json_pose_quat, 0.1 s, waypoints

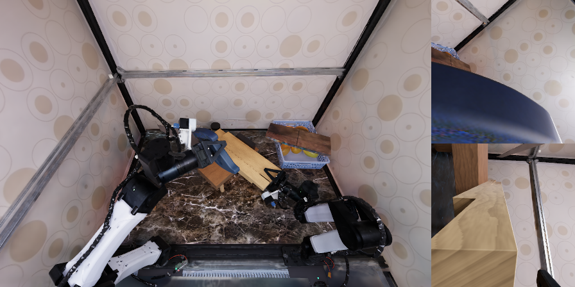R 302 -156 169, 65 76 3, -5 1 100, 59. L 217 61 483, 52 -86 -1, -52 -33 79, 28. Camera -121 74 891, 65 0 -76, -1 -100 -1
{"right": {"position": [0.302, -0.156, 0.169], "rotation": [0.264, 0.229, 0.658, 0.667], "gripper": 0.059}, "left": {"position": [0.217, 0.061, 0.483], "rotation": [0.578, 0.711, -0.041, 0.398], "gripper": 0.028}}

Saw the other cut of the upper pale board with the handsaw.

{"right": {"position": [0.300, -0.155, 0.157], "rotation": [0.238, 0.251, 0.668, 0.659], "gripper": 0.060}, "left": {"position": [0.217, 0.062, 0.484], "rotation": [0.577, 0.714, -0.044, 0.395], "gripper": 0.000}}
